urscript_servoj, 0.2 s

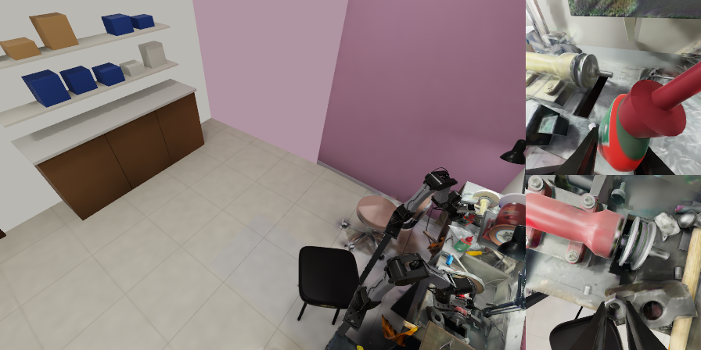R joints 37 98 63 -34 8 19, 311 -100 69, 34 10 -93, 27 -96 0, 23. L joints 50 108 39 35 31 23, 336 582 47, 84 21 -49, 21 -98 -6, 38. Camera -104 -964 1348, -44 58 -68, 80 60 0
servoj([0.6407, 1.7180, 1.1012, -0.5954, 0.1391, 0.3364]) # right
rq_move(190) # right
servoj([0.8739, 1.8824, 0.6802, 0.6115, 0.5361, 0.3984]) # left
rq_move(148) # left

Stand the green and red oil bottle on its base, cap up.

servoj([0.7171, 1.7564, 1.2001, -0.6761, 0.1781, 0.4435]) # right
rq_move(221) # right
servoj([0.8781, 1.8619, 0.6700, 0.6444, 0.5387, 0.4016]) # left
rq_move(111) # left
